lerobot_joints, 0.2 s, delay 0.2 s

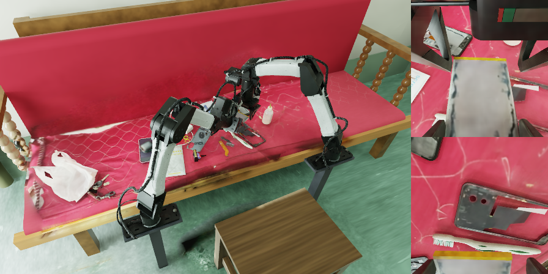R joints 38 123 108 -74 -3 98, 324 -138 97, -3 4 -100, -87 -49 0, 78. L joints -58 117 73 9 2 1, 293 -75 98, 42 -71 -57, -86 -50 0, 63. Camera -549 413 925, 67 -27 -69, -38 -93 0
{"right_j1.pos": 37.6, "right_j2.pos": 123.3, "right_j3.pos": 107.7, "right_j4.pos": -74.4, "right_j5.pos": -3.0, "right_j6.pos": 98.2, "right_grip.pos": 83, "left_j1.pos": -57.9, "left_j2.pos": 116.9, "left_j3.pos": 73.4, "left_j4.pos": 9.2, "left_j5.pos": 1.6, "left_j6.pos": 1.1, "left_grip.pos": 68}

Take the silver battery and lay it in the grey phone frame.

{"right_j1.pos": 37.7, "right_j2.pos": 124.7, "right_j3.pos": 108.8, "right_j4.pos": -73.9, "right_j5.pos": -2.7, "right_j6.pos": 98.3, "right_grip.pos": 22, "left_j1.pos": -58.1, "left_j2.pos": 116.9, "left_j3.pos": 73.1, "left_j4.pos": 9.5, "left_j5.pos": 1.3, "left_j6.pos": 0.9, "left_grip.pos": 24}
